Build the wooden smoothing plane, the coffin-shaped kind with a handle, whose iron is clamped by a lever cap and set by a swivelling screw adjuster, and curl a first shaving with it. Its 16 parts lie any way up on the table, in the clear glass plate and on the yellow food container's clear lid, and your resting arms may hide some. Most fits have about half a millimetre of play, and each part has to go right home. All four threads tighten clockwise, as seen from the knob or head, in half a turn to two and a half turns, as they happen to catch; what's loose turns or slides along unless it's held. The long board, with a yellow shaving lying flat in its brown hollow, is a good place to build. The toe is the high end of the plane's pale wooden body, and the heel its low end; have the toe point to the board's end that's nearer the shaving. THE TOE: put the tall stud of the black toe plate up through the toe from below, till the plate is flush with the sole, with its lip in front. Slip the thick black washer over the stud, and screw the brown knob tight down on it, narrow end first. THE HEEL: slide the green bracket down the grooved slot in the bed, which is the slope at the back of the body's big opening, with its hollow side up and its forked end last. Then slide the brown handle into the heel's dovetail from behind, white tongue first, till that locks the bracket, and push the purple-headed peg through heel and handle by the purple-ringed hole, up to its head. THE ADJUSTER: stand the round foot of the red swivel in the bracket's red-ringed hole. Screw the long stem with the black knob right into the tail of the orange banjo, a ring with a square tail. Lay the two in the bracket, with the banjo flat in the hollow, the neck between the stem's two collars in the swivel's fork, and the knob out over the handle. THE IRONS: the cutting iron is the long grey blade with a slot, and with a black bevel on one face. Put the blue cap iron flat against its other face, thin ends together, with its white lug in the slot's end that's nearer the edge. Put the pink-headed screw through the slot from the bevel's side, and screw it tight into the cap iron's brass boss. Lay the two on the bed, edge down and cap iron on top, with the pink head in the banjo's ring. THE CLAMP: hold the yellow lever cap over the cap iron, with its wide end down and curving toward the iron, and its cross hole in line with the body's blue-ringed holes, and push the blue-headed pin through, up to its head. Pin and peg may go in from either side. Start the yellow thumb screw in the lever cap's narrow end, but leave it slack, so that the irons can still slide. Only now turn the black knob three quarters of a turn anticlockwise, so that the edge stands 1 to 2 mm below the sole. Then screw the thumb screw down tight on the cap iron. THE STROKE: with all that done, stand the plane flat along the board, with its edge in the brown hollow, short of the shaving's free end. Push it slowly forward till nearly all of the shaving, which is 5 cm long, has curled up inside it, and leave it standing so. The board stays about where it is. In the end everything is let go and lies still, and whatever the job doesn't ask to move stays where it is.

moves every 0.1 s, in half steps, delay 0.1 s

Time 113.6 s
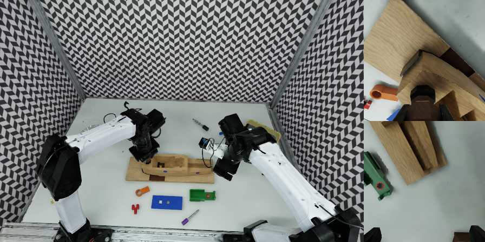C550 R538668337490597524548484586091 L462685350501600499587500550030

L496504500502646502490
L496504500502648502490
L498504500502648502490
L498504502502622500490
